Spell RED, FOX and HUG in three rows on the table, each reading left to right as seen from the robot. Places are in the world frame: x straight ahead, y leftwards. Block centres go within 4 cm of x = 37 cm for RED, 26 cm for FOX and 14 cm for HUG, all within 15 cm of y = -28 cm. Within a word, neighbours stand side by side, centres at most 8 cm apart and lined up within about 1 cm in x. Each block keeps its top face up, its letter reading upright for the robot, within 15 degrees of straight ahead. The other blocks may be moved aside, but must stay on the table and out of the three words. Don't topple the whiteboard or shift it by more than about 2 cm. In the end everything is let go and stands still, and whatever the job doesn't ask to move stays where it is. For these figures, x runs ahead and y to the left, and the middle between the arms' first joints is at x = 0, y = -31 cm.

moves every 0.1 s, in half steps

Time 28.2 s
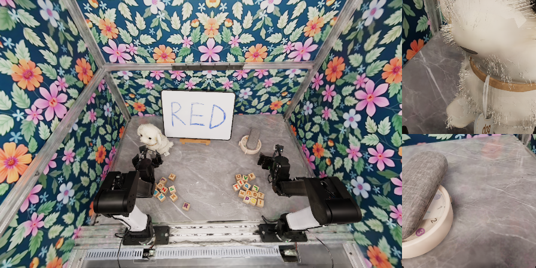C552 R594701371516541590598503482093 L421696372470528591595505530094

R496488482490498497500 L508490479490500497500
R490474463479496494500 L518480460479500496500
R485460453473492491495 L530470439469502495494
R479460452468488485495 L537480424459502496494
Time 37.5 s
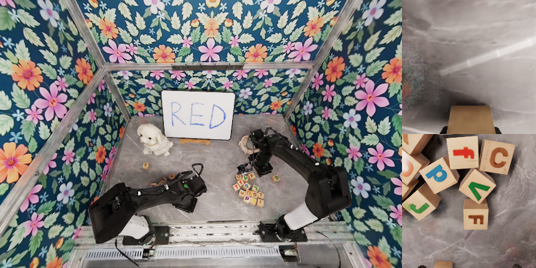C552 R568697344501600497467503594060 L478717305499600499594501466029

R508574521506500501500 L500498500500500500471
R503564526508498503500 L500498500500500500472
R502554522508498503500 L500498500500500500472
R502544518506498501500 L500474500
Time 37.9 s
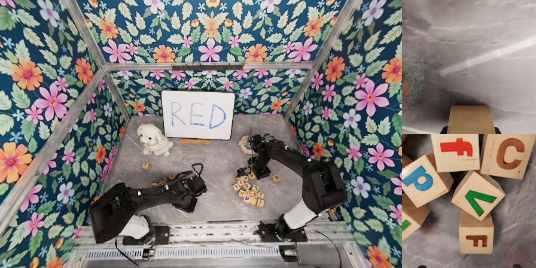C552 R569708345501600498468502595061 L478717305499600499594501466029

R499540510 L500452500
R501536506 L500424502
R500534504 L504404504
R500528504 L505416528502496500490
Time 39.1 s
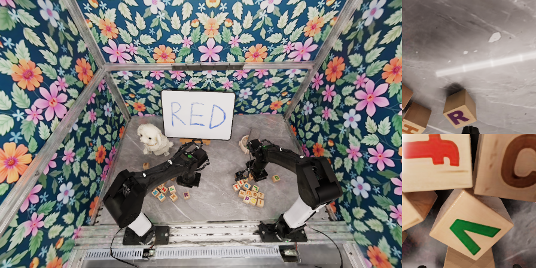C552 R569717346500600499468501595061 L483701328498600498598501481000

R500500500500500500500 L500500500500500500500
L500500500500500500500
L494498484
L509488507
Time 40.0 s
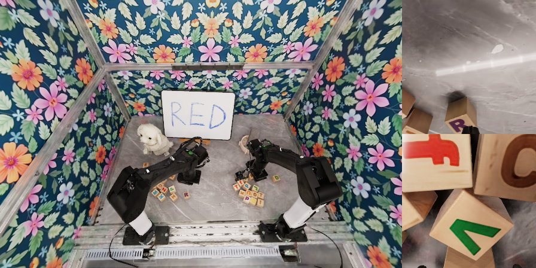C552 R569717346500600499468501595061 L483702330498600497598502482000

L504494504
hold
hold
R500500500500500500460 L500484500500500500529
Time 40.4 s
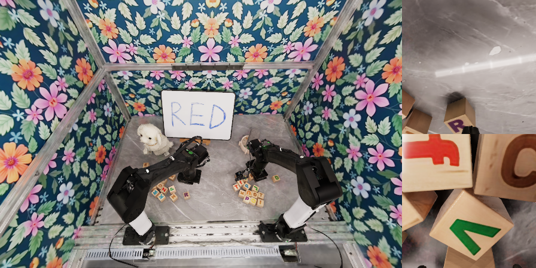C552 R569717346500600499468501595052 L483701330498600498598502482004

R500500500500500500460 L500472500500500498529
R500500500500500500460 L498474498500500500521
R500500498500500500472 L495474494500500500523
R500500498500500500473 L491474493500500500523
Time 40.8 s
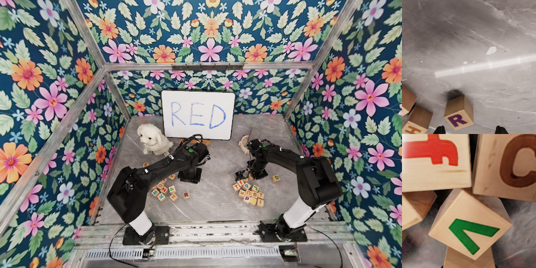C552 R569716346500600500468500595028 L484698331498600498598501482044

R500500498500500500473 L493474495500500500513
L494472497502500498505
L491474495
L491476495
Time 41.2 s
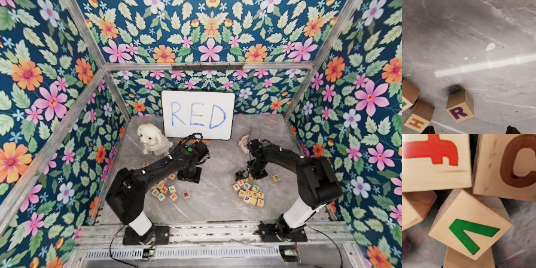C552 R569717346500600500468500595028 L484695331499600498598501482054

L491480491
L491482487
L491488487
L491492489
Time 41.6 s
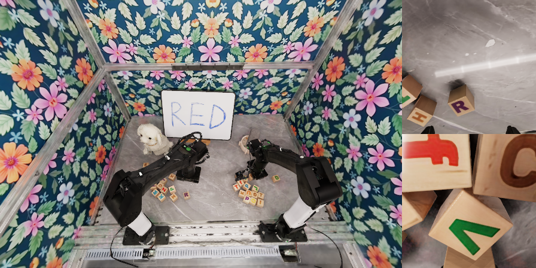C552 R569717346500600500468500595028 L483693330499600499598501482054

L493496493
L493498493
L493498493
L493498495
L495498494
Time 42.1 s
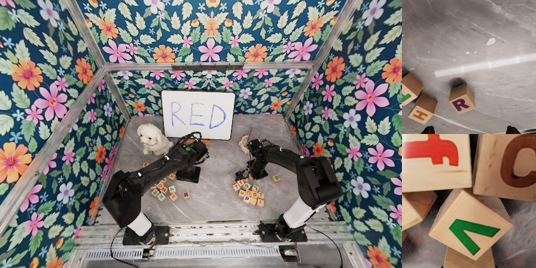C552 R569717346500600500468500595028 L483693330499600499598501482054

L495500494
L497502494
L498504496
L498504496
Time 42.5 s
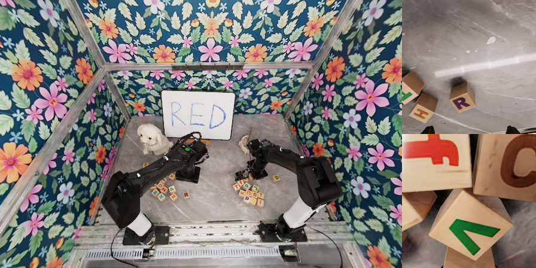C552 R569717346500600500468500595028 L483692329499600499598501482054

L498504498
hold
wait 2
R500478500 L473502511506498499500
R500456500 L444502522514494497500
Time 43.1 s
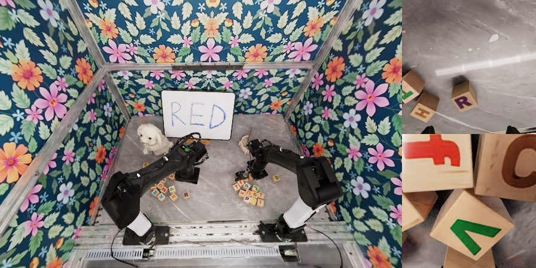C552 R569716345501600499468501595028 L480693329499600498599501483054

R500454500 L448500523514496497500
R497442510 L443494536522496496500
R497436512 L442496546524498496500
R497432512 L427502550526496497500
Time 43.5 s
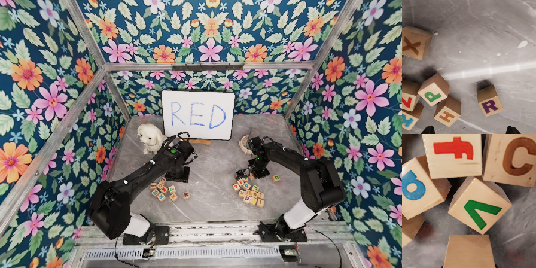C552 R569710345501600498468502595028 L470693331501600504599499488054

R497442510 L438498546524496500500
R475450507502504502490 L443504548526498497500
R452460501500506502490 L441512550528498497500
R432460501502508502490 L427520554530496497500
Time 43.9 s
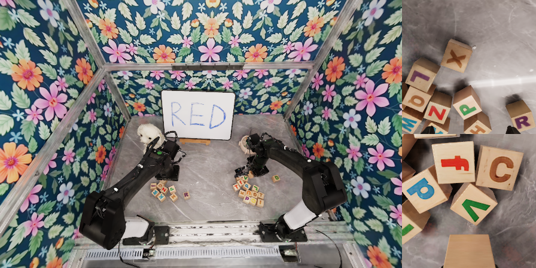C552 R564704344501600499466502594028 L458695335502599512600499494054

R444466506502512502490 L445514550528498497500
R440478504500516500490 L447510554530500495500
R432488503500518500490 L444510558531500493500
R416494502500518500490 L430514559533498493500
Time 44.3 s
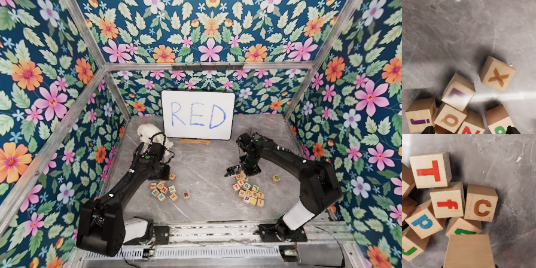C552 R555701343501600499469501595028 L448699338503598520600498498054

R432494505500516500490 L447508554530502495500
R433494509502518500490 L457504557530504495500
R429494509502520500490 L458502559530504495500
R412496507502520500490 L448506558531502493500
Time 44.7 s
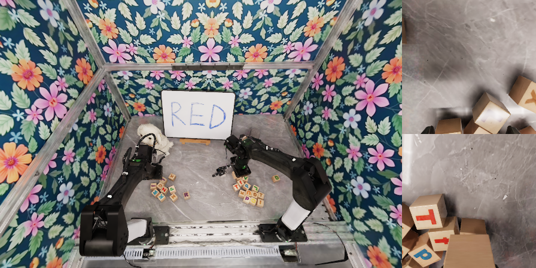C552 R542701342501600499473502596028 L437703342504595530600495502054

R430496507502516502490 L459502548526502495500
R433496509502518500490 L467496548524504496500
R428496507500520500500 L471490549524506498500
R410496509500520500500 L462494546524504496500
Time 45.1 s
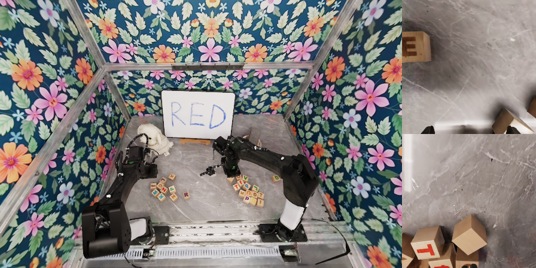C552 R530700341501600499478501598000 L431703346506592538600492504054

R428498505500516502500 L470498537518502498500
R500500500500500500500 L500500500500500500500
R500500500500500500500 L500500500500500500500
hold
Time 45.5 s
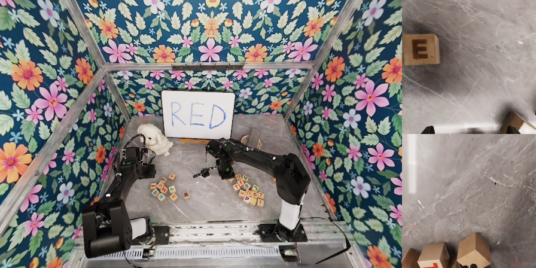C552 R526702339504600497479504598000 L429704346506592538600491504054

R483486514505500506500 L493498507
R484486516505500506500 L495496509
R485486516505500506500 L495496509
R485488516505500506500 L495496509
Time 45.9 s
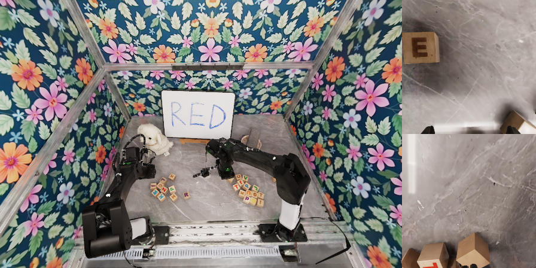C552 R526702339503600497479504598000 L429704345507592538600491504054

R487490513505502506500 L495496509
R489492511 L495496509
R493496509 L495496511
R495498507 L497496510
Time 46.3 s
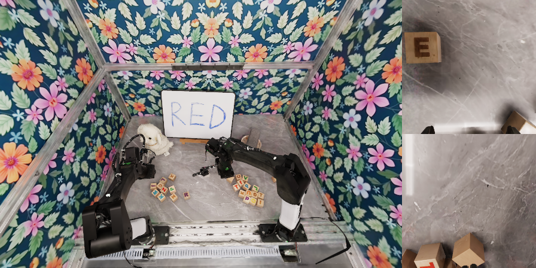C552 R525701340502600499479502598000 L428704345506592538600491505054

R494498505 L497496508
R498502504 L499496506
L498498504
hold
